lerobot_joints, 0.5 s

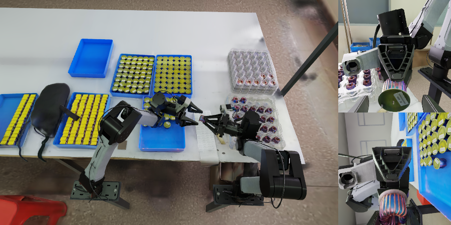R joints -2 80 20 43 -70 77, 279 -163 146, 36 93 -9, -6 -7 -100, 30. L joints -39 135 76 75 72 -16, 294 -130 145, -36 -93 9, -93 37 2, 63. Camera -136 -14 913, 51 1 -86, 3 -100 0
{"right_j1.pos": -2.2, "right_j2.pos": 79.5, "right_j3.pos": 20.0, "right_j4.pos": 43.5, "right_j5.pos": -70.4, "right_j6.pos": 77.0, "right_grip.pos": 33, "left_j1.pos": -38.7, "left_j2.pos": 134.8, "left_j3.pos": 75.7, "left_j4.pos": 74.9, "left_j5.pos": 72.0, "left_j6.pos": -16.3, "left_grip.pos": 68}

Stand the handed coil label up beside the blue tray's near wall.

{"right_j1.pos": -2.2, "right_j2.pos": 79.5, "right_j3.pos": 20.0, "right_j4.pos": 43.5, "right_j5.pos": -70.4, "right_j6.pos": 77.0, "right_grip.pos": 21, "left_j1.pos": -39.9, "left_j2.pos": 135.4, "left_j3.pos": 77.3, "left_j4.pos": 72.5, "left_j5.pos": 70.8, "left_j6.pos": -14.7, "left_grip.pos": 67}
